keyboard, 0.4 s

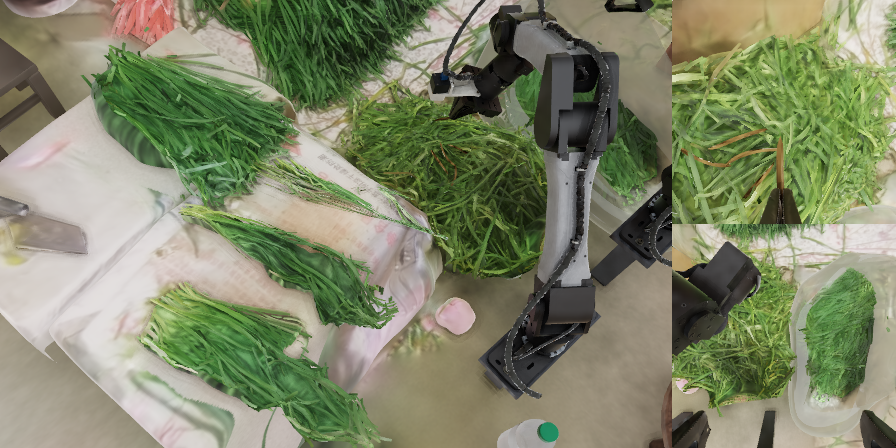R 464 633 736, -28 89 36, 76 -2 65, 93. L 241 933 728, -47 88 -1, -15 -6 99, 4. Camera 941, 0 89 46, 100 0 0

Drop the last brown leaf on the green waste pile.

L> d17 f7 w6 e2 z15
